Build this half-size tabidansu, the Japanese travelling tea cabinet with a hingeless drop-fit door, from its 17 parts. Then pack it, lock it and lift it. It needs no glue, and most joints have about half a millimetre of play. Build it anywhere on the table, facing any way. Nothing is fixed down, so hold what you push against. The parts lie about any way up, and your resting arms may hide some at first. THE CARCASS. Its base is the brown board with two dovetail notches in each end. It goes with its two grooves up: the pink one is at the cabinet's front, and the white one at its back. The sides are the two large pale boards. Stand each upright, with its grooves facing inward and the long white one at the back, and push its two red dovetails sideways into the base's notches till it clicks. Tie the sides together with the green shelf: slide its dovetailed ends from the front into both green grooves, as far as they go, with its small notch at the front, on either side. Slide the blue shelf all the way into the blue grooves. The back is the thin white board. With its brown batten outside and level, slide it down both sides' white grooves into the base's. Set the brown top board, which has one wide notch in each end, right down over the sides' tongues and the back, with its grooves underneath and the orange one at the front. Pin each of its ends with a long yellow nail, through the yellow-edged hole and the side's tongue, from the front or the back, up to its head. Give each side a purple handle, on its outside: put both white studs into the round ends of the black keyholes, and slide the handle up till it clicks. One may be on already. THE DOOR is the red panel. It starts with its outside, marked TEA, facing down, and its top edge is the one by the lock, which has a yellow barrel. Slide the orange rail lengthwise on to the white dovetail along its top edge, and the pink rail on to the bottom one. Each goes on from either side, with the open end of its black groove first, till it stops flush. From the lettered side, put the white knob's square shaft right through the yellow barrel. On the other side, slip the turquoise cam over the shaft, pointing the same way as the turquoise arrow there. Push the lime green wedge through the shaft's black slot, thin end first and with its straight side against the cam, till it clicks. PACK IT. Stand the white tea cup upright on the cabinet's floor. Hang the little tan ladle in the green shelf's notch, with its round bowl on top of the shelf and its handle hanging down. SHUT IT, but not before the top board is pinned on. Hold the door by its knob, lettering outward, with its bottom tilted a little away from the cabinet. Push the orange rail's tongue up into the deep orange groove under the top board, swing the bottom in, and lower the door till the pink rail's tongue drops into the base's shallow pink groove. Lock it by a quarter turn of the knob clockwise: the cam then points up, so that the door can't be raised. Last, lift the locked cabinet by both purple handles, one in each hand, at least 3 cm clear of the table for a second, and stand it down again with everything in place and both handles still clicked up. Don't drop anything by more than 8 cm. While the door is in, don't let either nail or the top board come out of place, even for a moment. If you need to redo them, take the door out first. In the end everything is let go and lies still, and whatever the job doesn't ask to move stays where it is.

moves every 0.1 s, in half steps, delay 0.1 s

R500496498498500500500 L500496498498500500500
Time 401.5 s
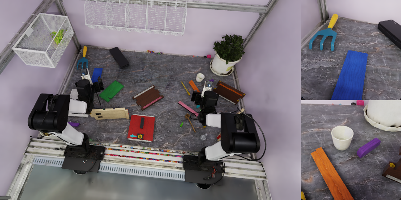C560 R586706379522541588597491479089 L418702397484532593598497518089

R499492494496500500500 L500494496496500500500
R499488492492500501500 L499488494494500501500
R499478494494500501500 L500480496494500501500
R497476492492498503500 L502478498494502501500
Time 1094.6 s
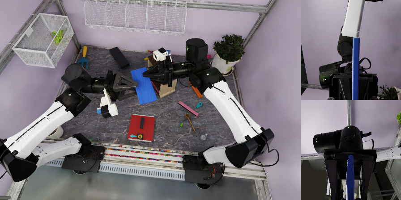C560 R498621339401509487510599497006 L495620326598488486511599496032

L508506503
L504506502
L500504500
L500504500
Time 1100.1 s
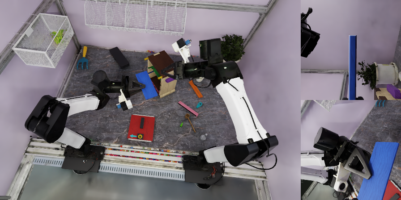C560 R516632354413541526548567556000 L500661356600493497507600503006

R510520521522502481500 L499540540512492499495
R509522523520502482500 L499540542512492499495
R509524525522502479500 L499542546512492499495
R509528529524502477500 L501558558510490501495
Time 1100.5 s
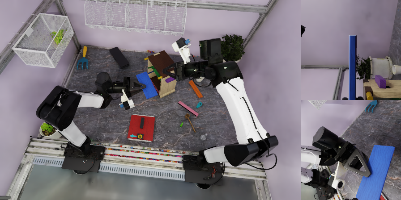C560 R518634357417545532554554564000 L500671362600494500506600504006

R505524524518500482500 L499540548510492501495
R503526526518500480500 L502532550512492499495
R501530528520498478500 L502534554514492498495
R502534532521498475500 L503554564510490501495
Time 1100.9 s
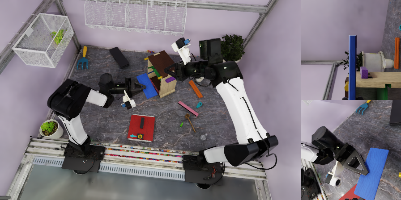C560 R520636359422549538559542569000 L500680368600495502505600503006

R501528528516498480500 L500544552508492501495
R501526528518498480500 L500542550508492501495
R502528532520498478500 L500544556510490499495
R500530534521496475500 L501560564508490501495
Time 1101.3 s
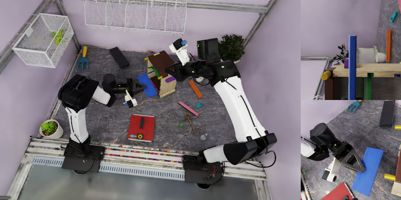C560 R521639362427554541562529573000 L501689375600497505503600503006

R499526530516498480500 L500548552506490501495
R500530534519496476500 L498546551506490501495
R502532540523494471500 L500548554506490501495
R500528536521494473500 L500546550504492502495
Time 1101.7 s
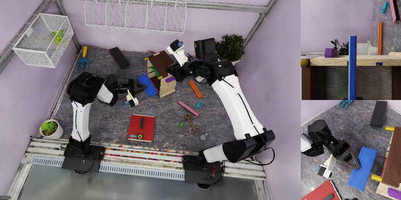C560 R522643365432558545563515576000 L501698381600498507502600502006

R501532542523494469500 L497554547498490504495
R503534544526492465500 L497550543494492505495
R504536550530490458500 L509538543496494502495
R504542554529490454500 L519532540
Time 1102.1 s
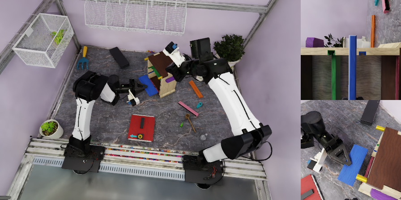C560 R523647370440563549560497580000 L502705386600499509501600501006

R504542556529488452500 L515522528
R505544558529488452500 L510516519
R506542558527486451500 L503516512
R505542560527486451500 L503516510
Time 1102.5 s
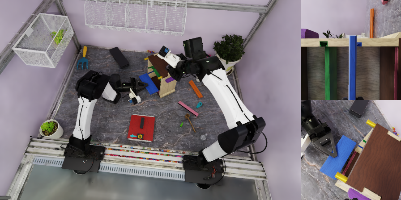C560 R525653377451570553551474582000 L503707390599499511501600501006

R503542560525486451500 L503516510
R503546558523484451500 L503514508
R499544559519484452500 L503510506
R496542557517486456500 L502504502
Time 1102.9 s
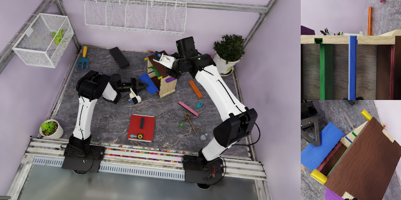C560 R525660384464574557535454582000 L503709391599500512500600499006

R495530543513490468500
R492528535509492477500
R488522534506494485500
R481518532505496491500
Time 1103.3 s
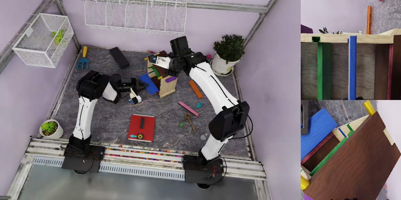C560 R525664390473576559521445581000 L503709391599500512500600498006

R482526522501498494500
R485530512
R487530508
R489536505496500500500
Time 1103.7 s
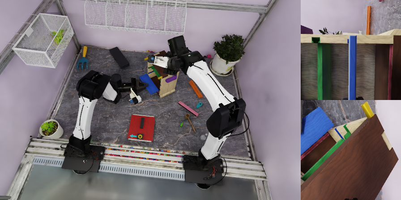C560 R524665393474576560518443580000 L503709391599500512500600499006

R490542501494500499500
R490544501492500499500
R490540501492500499500
R490536501494502501500
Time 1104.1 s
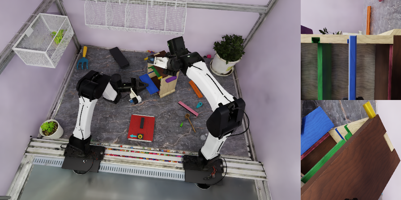C560 R524666393474576560518443580000 L503709391599500512500600499006

R490534501494502501500
R490534501494502501500
R490530501
R490530501494502501500
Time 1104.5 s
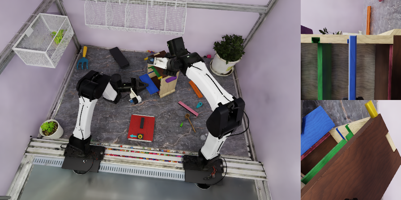C560 R524667393474576559518443580000 L503709391599500512500600499006

R492528499494502501500
R494518501
R498508500
hold
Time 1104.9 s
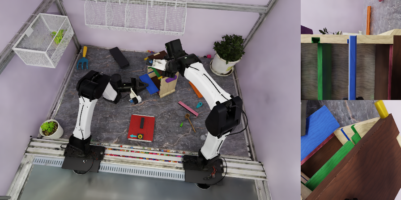C560 R523671393474578557518446582000 L503709391599500512500600499006

hold
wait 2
R500504498
R500510498
R500514498
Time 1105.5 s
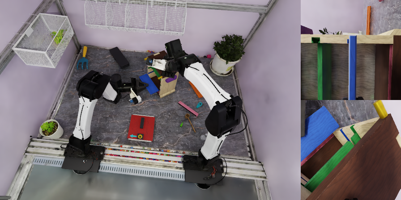C560 R523672393474578557519446582000 L503709391599500512500600499006

R500514498
R498506498
R501506494
R503506490
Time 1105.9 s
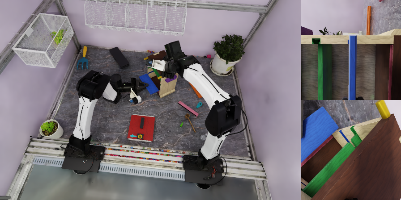C560 R522673394474576559519444581000 L503709391599500512500600499006

R505506487
R505506487
R505506487
R505506487
R505506487
R505506489
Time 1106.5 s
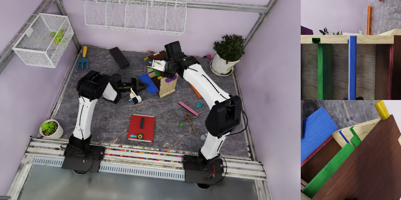C560 R522673394474576559519444581000 L503709391599500512500600499006

R503506492
R503506492
R503506492
R503506492
R501504494
R502504496
R502504496
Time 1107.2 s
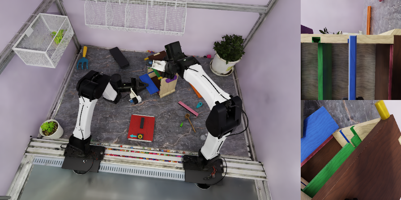C560 R522673394474576559519444581000 L503709391599500512500600499006

R502504498
R500504498
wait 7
L500500502
L502500504502502500495
L504500504
L505500506
L504502504
L504504504
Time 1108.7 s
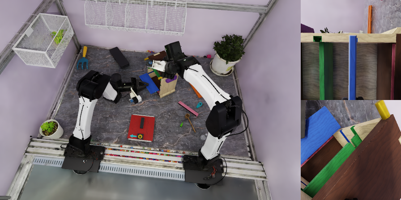C560 R522673393474576559519444581000 L504708392599500512500600500006

L506504503
L506504503
L504506504
L504508504
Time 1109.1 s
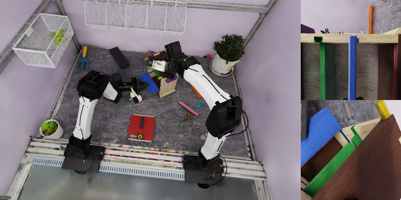C560 R522673393474577559519444581000 L504708392599500512500600501006

L502508504
L502506502
L500504500
hold
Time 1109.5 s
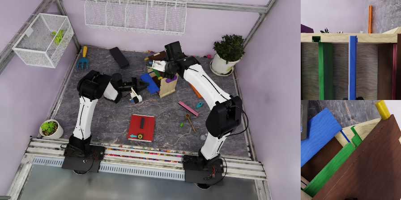C560 R522673393474577559519444581000 L504708392599500512500600501006

hold
hold
hold
hold
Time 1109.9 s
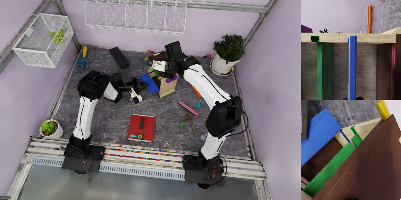C560 R522673393474577559519444581000 L504709392599500512500600500006

hold
L502500502
hold
L504500502
L504502502
L506500501
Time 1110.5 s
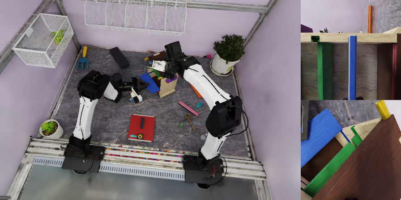C560 R522673393474577559519444581000 L505709392599500511500600500006

L506500501
L504500500
L502502502
L502504502
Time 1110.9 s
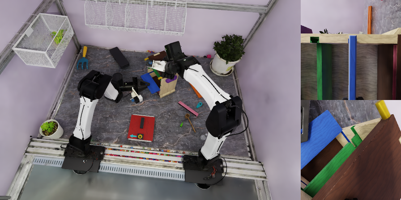C560 R522673393474577559519444581000 L505709392599500511500600500006

L502504502
L502502502
hold
L504498504
L504496504
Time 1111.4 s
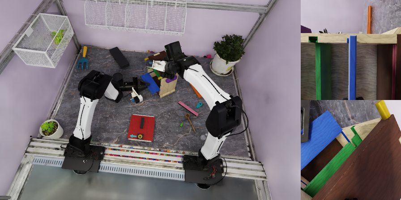C560 R522673393474577559519444581000 L506709393599500511500600500006

L507498505
L506500503
L506500503
L504500502
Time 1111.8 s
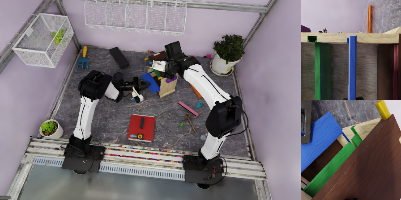C560 R522673393474577559519444581000 L507709393599500511500600500006

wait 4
L502500502500500500509
hold
hold
hold
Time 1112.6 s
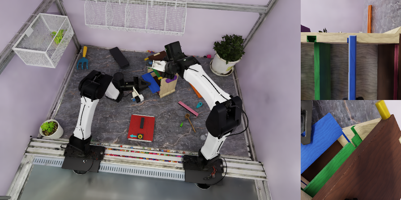C560 R522673393474577559519444581000 L507709393599500511500600500006

hold
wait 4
L502498502
L508498503
L513498507
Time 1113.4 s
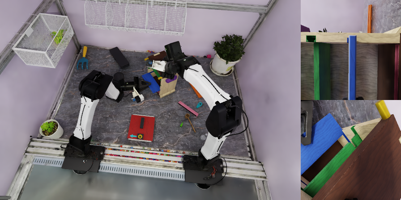C560 R522673393474577559519444581000 L507709394599500511500600500006

L515498508
L517498508
L515498510
L517498510
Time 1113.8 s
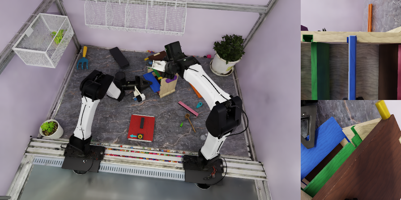C560 R522673393474577559519444581000 L509709395599500511500600500006

L517498510
L517498510
L515498510
L515498510
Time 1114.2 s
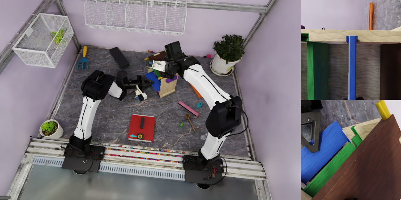C560 R522673393474577559519444581000 L512709396599500511500600500006

L515498510
L517498510
L517498510
L517498510
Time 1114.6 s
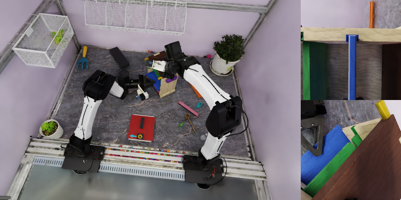C560 R522673393474577559519444581000 L514709397599501510500600500006

L517498510
L511498509
L507498505
hold
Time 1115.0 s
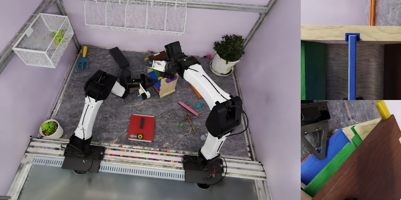C560 R522673393474577559519444581000 L516709399599501511499600500006

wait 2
L505498506
L511498507500498498500
L513498509
L515498508
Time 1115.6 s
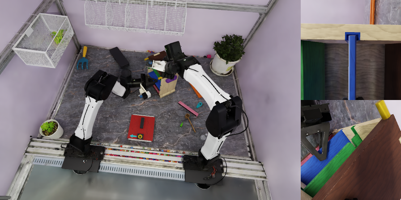C560 R522673393474577559519444581000 L517709399599500511500600500006

L515498510
L515498510
L515498510
L515498510
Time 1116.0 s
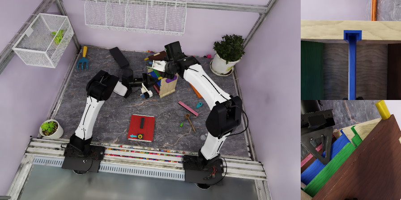C560 R522673393474577559519444581000 L520709401599500511500600500006

L515498510
L515498510
L513498509
L513498509
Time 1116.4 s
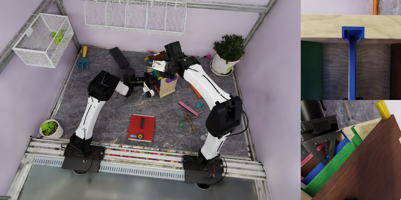C560 R522673393474577559519444581000 L522709402599500511500600500006

L513498511
L515498510
L515498510
L513498511
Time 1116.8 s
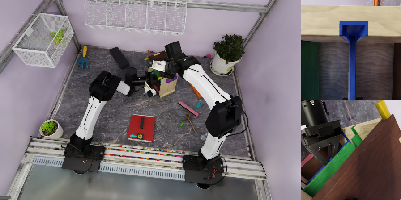C560 R522673393474577559519444581000 L525709403599500511500600500006

L509498507
L504500504
L502498504
L502498504
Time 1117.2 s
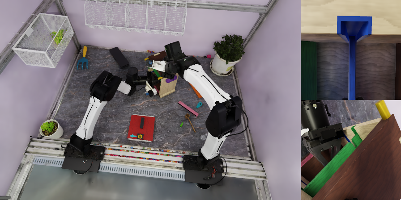C560 R522673393474577559519444581000 L526709404599500511500600500006

hold
L502500504
L502498504
L500500500
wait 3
L500500500500500500529
L500500500500500500529
L500500500500500500517
hold
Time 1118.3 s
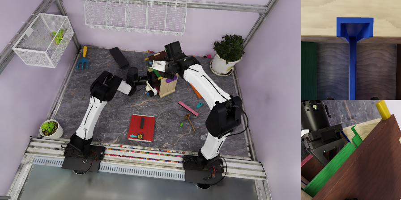C560 R522673393474577559519444581000 L526709404599500511500600500034

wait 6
R502494498 L491498495502502500500
R501490494496500498500 L485496490
R503484490494498497500 L478494482504504498500
R503478490496498496500 L475490475506506497500
R499470488496496500500 L467478474509506495500
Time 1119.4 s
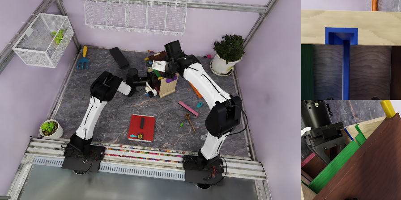C560 R523673392475579555518447583000 L526711402599501511499600499034

R492462485498494504500 L461470474511506495500
R502436496502494514500 L444460466511506495500
R513414507504498522500 L429454460511506495500
R512414519513500523500 L442452468511506495500
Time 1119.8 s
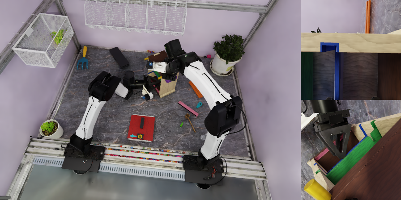C560 R523673386474585546515457589000 L520713398600501510499600498035

R531402543523504530500 L445444474513504494500
R543400558528508535500 L447442472509502495500
R546390565535508538500 L444444468508500497500
R556390568537510540540 L451446475508498497533
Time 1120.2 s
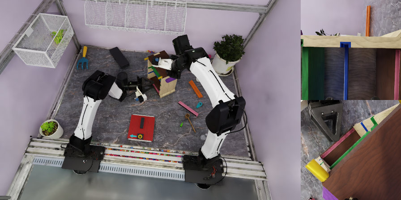C560 R529669387468585542522464591000 L511710394600501510499600498035

R560398564539510542540 L460450484506498497533
R568400565539510542540 L464456486504498500518
R548404555540508532521 L473462489
R548410551540506530514 L481468490
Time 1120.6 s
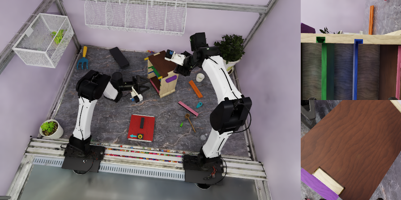C560 R541668392459580544535469589051 L505706392599501512500600498067

R554424548539508528500 L489476491
R570434548538510530500 L493484491
R562426547539510524500 L493482493
R558426550543508521500 L493482493
